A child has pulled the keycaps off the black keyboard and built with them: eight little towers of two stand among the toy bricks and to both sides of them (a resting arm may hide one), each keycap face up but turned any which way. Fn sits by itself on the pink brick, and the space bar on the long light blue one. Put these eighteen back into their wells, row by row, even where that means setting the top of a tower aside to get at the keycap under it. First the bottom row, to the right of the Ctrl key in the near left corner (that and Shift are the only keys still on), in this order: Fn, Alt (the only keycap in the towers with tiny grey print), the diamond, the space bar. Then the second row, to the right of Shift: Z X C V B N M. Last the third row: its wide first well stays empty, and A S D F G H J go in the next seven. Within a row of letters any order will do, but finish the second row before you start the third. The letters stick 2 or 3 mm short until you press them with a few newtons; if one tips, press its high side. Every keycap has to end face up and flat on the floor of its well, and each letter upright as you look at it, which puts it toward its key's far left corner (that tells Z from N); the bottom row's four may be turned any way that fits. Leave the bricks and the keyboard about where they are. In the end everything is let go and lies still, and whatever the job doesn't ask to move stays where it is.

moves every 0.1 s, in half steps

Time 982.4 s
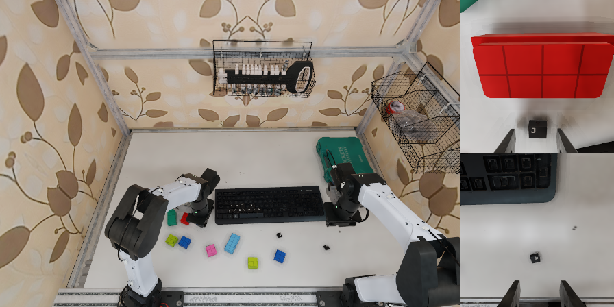C551 R586702336500600500600500499035 L475724348500600498534502594036

hold
hold
hold
L499500502500502500464
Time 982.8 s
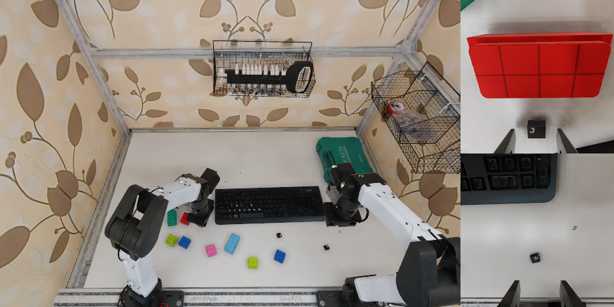C551 R586702336500600500600500499035 L475724348500600498535502593026

L499500502500500500464
L499500502500500500485
L499500502500500500487
L500500500500500500487
L500500500500500500487
L499474502
L499448502
